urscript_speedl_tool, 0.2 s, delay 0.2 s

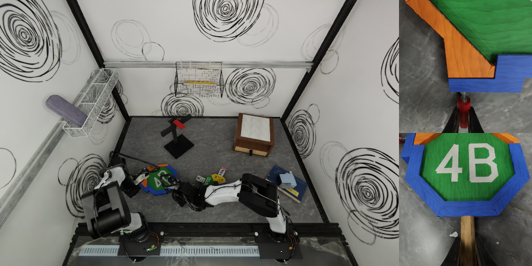R -109 877 326, -54 73 42, 61 0 79, 16. L -333 876 325, 2 100 4, 78 1 -63, 13. Camera 894, 1 77 64, 100 -1 0

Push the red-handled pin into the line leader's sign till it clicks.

speedl(in_tool([0.000, 0.000, 0.000, 0.00, 0.00, 0.00]), a=5) # right
rq_move(255) # right
speedl(in_tool([0.034, -0.005, -0.002, 0.02, 0.12, 0.00]), a=5) # left
rq_move(229) # left
